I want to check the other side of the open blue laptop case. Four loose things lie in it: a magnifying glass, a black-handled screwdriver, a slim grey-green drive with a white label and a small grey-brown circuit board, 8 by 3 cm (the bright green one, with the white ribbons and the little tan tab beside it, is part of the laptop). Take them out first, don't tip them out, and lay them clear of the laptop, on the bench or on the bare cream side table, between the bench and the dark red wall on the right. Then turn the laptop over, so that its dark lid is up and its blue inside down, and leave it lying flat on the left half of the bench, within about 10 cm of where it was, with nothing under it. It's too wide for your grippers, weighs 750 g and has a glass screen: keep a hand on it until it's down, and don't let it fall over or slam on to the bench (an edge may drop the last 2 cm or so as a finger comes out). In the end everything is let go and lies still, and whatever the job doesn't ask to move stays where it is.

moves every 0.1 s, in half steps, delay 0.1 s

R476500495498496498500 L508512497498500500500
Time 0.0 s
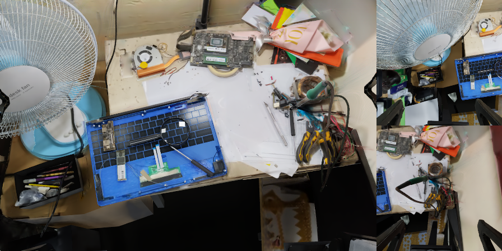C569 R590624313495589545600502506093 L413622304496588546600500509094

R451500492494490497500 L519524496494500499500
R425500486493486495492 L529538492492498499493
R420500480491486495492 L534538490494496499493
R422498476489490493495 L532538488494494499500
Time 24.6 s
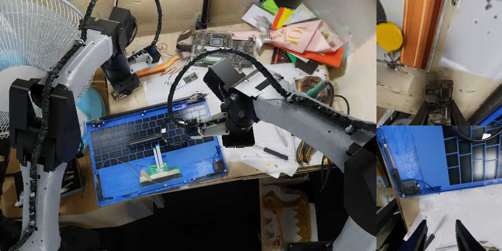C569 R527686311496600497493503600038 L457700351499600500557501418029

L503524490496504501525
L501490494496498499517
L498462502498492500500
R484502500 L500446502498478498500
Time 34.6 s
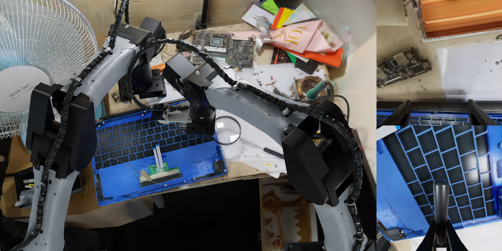C569 R511693321499600497513503599013 L472699342498600493598503519074

R558472548509538511490 L511506509508486497500
R557474545507536509490 L507506511508492497500
R558474550507536509490 L505504511506494497500
R558472554507536509490 L503502510506496497500
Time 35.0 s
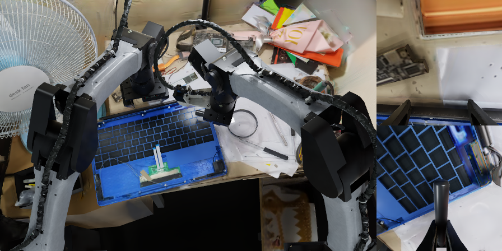C569 R521693328498600499531502595013 L473701341499600494597502525074

R556474551507536509490 L503502508504496497500
R550482551507540509490 L503502508504496499500
R540490547507546509490 L503502508504496499500
R520504537507550509490 L506502497504496499500
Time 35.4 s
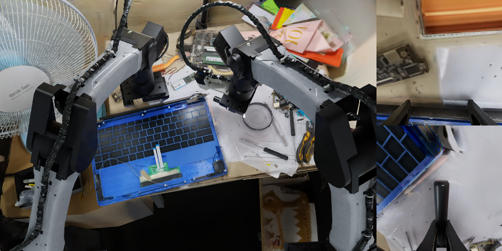C569 R532693336497600500548502588013 L473701341499600494597502525074

R503520525507552509490 L510502483
R492534515505552509490 L512504469
R491546505501550506490 L517502462
R488550500499538504490 L518502450
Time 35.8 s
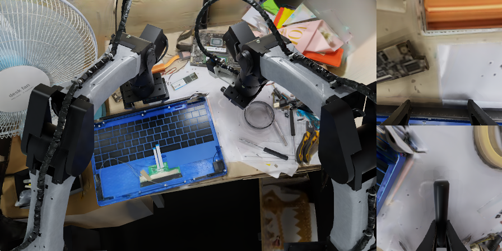C569 R535695340495600503567501574013 L473702340501600498596500527074

R484548500501526504490 L517502446
R484532500503514504490 L514502439494502501500
R488518500504508502490 L513500431490502501500
R490514497502506502490 L513500427488502500500
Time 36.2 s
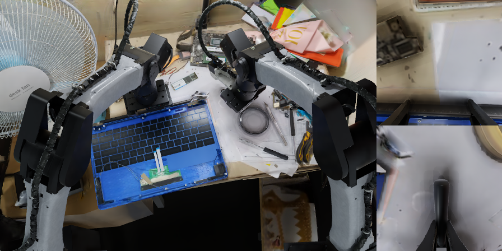C569 R534700340495600503575502566013 L475702336501600502596499527074

R490514497502506502490 L513500429488502502500
R490516497502506502524 L509500443488500502500
R492516497500506502524 L506500454488500502500
R492486497504502501519 L501500464488500500500
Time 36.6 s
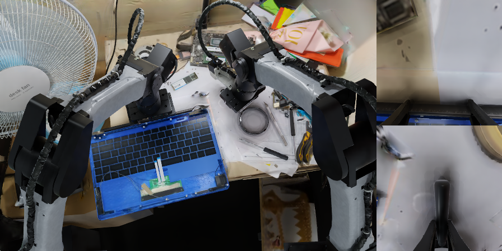C569 R533700340494600504576502565026 L477702331500600502596499527074

R502456500506500497500 L500500466488500500500
R498432486517492492500 L498476471488500500500
R491408473530484486500 L497454475486500502500
R478410449534480484500 L484436470488502502500
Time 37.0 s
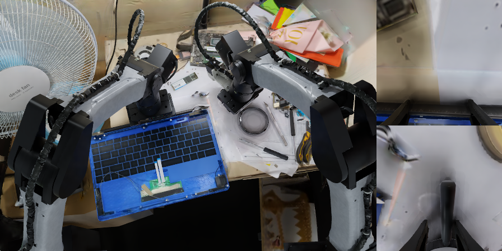C569 R532699338497600506575498566035 L477702330500600501596499527074

R469426442536482486500 L473418472494504501500
R472454438534486486500 L461412473
R476472436534490486507 L444418465502508500500
R475472440536490488507 L430434461506510501500
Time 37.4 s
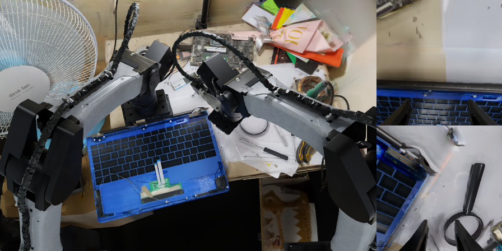C569 R527692325504598519565483574037 L475694325500600497597500526074

R473462446537492491500 L419450455506510501500
R468458450539492493500 L422454464508510501500
R468458448539494493500 L427454473512512500500
R473464444537494493500 L431456475516512500500
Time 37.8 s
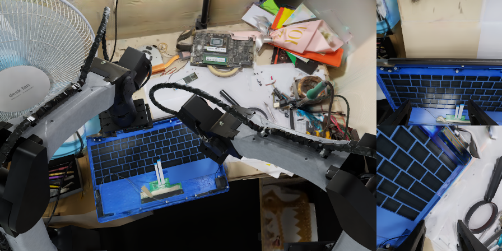C569 R521692311509594532555469577042 L464688316500600496597501524074

R473464442535494492507 L429456475516512500500
R475464442535494492507 L429456475516512502500
R475462442537494493500 L426456477516512502500
R477464441537496493500 L425460474516514504500
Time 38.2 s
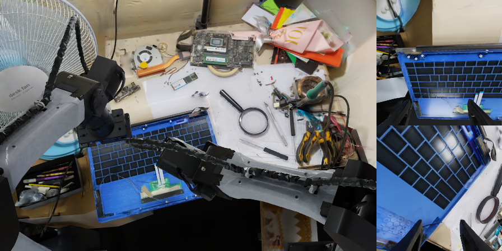C569 R515691298511589545546455577048 L453684308501600499598499521074

R481464439535496490500 L425460472516514504500
R486470438534496488500 L425462470516514504500
R486474438534496484506 L423462468513514506500
R481476439534496484506 L424462466511514505500
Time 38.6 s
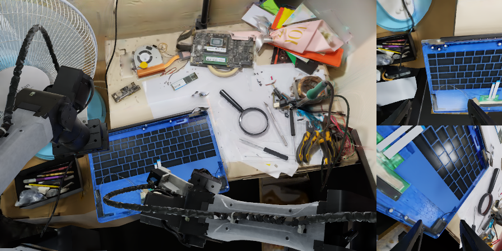C569 R509690285510581558538443573049 L443680302502600504598497518074

R480472439536496486500 L424464462509516505500
R477472443536494486500 L423464458509516507500
R477474445538494485500 L423466452509518505500
R476476451536492484500 L429466455507518505500
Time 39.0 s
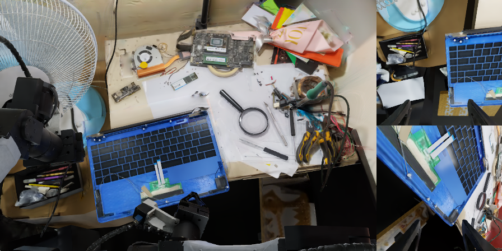C569 R503691271510572569529432567053 L431676296501600509599498516074

R474486466536492484507 L435468457505518505500
R474490483534492484507 L448472465506518503500
R472494494532492486500 L458478468504518502500
R476490501528492487500 L467480474504516502500
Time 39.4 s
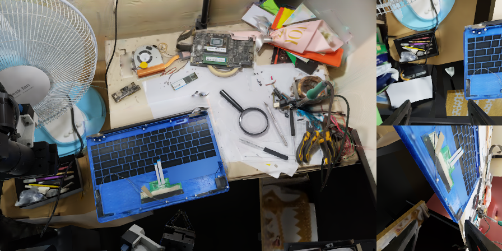C569 R496694263511562578521422559060 L420672289499599511599499513074

R483482504524494489500 L476482481504514502500
R485480506521494491500 L482484486506512501500
R487482508519494492500 L483484490506510501500
R489484509517494490500 L485484492506508501500
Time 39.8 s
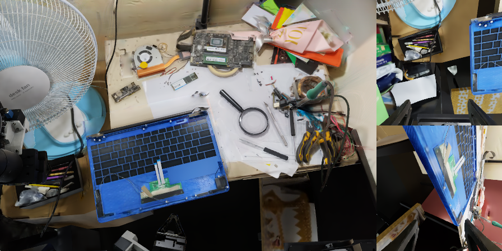C569 R493696262511556582517417554060 L416671286500599512600499509074

R489484509515494490500 L487484494506508501500
R487484508515494492500 L487484494506506503500
R487484508515494492500 L487484494506506503500
R489484507515494492500 L487484494506506503500
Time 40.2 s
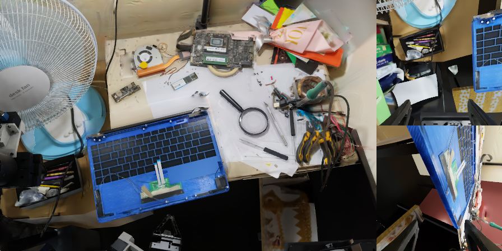C569 R491698262510553584515415551060 L415671285500599512600499508074

R493482507513494492500 L488486497506504501500
R497478508511494493500 L492486499506504501500
R499474508511496493500 L496486499506504501500
R499474508509496493500 L496486501506504503500
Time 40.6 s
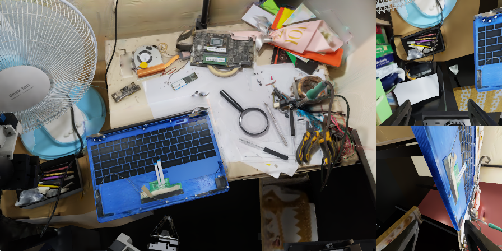C569 R489699262510551585514414550060 L414670284500599512600499507074

R499474508509496493500 L496486501506504503500
R499476506509496493500 L496488501
R499478506509496495500 L496488501
R501484504506498497500 L496492501
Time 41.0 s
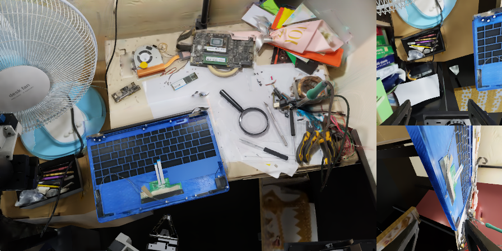C569 R489698263510549586513413548060 L414670284500599513600500506074

R502492502 L498494504
R500496500 L498494504
L499494504
L499494504
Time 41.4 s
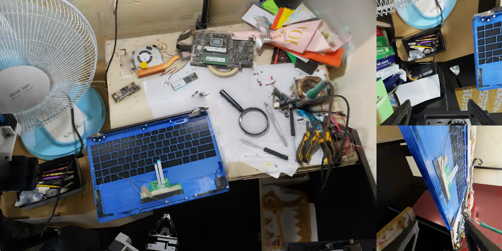C569 R489696263510547588510412546060 L413669283500599514600500505074

L499494506
L499496504
L499498504
hold
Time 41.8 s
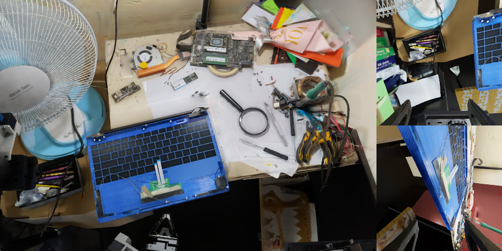C569 R489696263510547588511412546060 L413669284499599514600500505074

hold
R495506507504494497500
R488512515511490493500
R479520526522482489500
R471526535528476485500
R469530555530476486500
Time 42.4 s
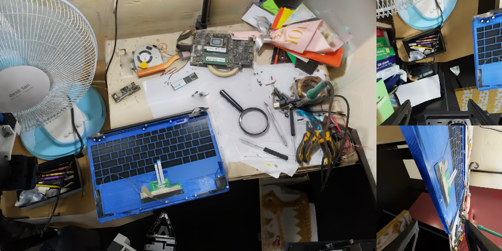C569 R488698264506541591506409541060 L413669284499599514600500505074

R471532573528476487500
R478522564521484491500
R480516560513490496500
R473506551508494503500
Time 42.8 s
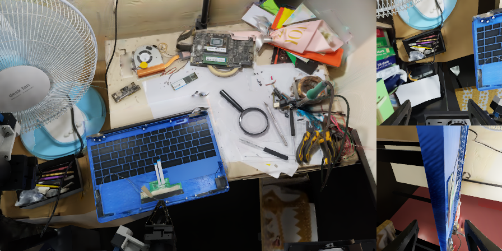C569 R486703274501531595495405531060 L413669284499599514600500505074

R482504534504494502500
R481492520503496504500
R484484512503498506485
R487480508503498508485
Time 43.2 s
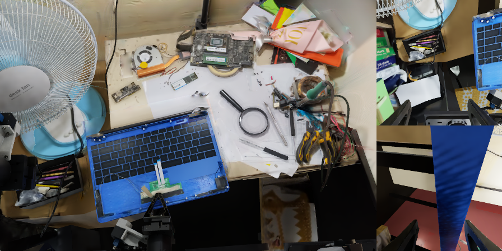C569 R485706278499529596493405529057 L413669284499599514600500505074

R491480507501498506460
R493480505501500506460
R496482503497500506469
R498504500490502503485
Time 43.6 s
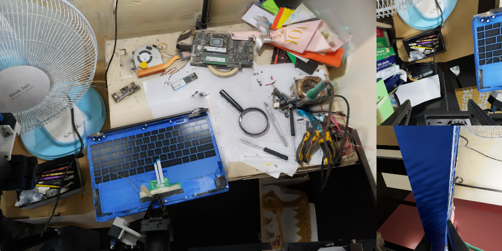C569 R483702279497523597494403522015 L413669284499599514600500505074

R500498498488502502486
R498488498488502502486
R498464498488502502490
R500444498488502502490
